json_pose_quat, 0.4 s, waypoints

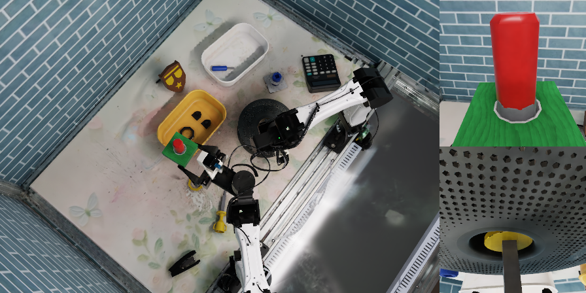R 216 -101 116, 43 -26 -87, 50 87 -1, 41. L 310 173 317, 99 10 0, 10 -99 2, 72. Camera 72 344 1417, 17 -21 -96, -79 -62 0
{"right": {"position": [0.216, -0.101, 0.116], "rotation": [0.248, 0.249, 0.933, -0.072], "gripper": 0.041}, "left": {"position": [0.310, 0.173, 0.317], "rotation": [0.029, -0.706, -0.044, -0.706], "gripper": 0.072}}

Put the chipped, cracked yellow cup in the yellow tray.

{"right": {"position": [0.222, -0.105, 0.104], "rotation": [0.249, 0.250, 0.933, -0.071], "gripper": 0.039}, "left": {"gripper": 0.031}}
